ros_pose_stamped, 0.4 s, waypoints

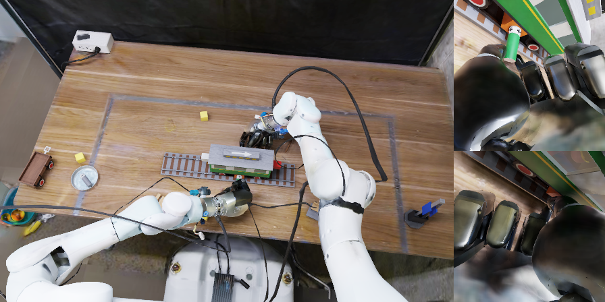R 555 -2 29, -61 56 -56, -69 -5 72, 0, tips 40 -153 235, 40 -158 234, 32 -137 144, 51 -142 133, 63 -144 118. L 434 0 31, 81 -5 -58, -2 -100 6, 14, tips -38 153 232, -39 177 232, -17 148 143, 1 156 132, 19 161 122. Camera 32 1 1135, 43 4 -90, 9 -100 0
right_pose: {position: {x: 0.5546, y: -0.0022, z: 0.0286}, orientation: {x: 0.554, y: -0.686, z: -0.466, w: 0.072}}
right_gripper: {position: 0.0000}
right_thumb: {thumb_x: 0.0403, thumb_y: -0.1525, thumb_z: 0.2353}
right_index: {index_x: 0.0396, index_y: -0.1578, index_z: 0.2343}
right_middle: {middle_x: 0.0316, middle_y: -0.1374, middle_z: 0.1436}
right_ring: {ring_x: 0.0509, ring_y: -0.1416, ring_z: 0.1326}
right_little: {little_x: 0.0626, little_y: -0.1438, little_z: 0.1184}
left_pose: {position: {x: 0.4343, y: -0.0002, z: 0.0311}, orientation: {x: 0.889, y: 0.005, z: 0.458, w: 0.029}}
left_gripper: {position: 0.0142}
left_thumb: {thumb_x: -0.0384, thumb_y: 0.1534, thumb_z: 0.2316}
left_index: {index_x: -0.0395, index_y: 0.1770, index_z: 0.2322}
left_middle: {middle_x: -0.0171, middle_y: 0.1482, middle_z: 0.1431}
left_ring: {ring_x: 0.0007, ring_y: 0.1559, ring_z: 0.1321}
left_little: {little_x: 0.0187, little_y: 0.1607, little_z: 0.1221}

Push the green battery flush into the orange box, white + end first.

right_pose: {position: {x: 0.5554, y: -0.0029, z: 0.0315}, orientation: {x: 0.556, y: -0.687, z: -0.463, w: 0.073}}
right_thumb: {thumb_x: 0.0402, thumb_y: -0.1523, thumb_z: 0.2355}
right_index: {index_x: 0.0396, index_y: -0.1577, index_z: 0.2342}
left_pose: {position: {x: 0.4389, y: -0.0002, z: 0.0306}, orientation: {x: 0.889, y: 0.006, z: 0.458, w: 0.029}}
left_gripper: {position: 0.0000}
left_thumb: {thumb_x: -0.0385, thumb_y: 0.1532, thumb_z: 0.2317}
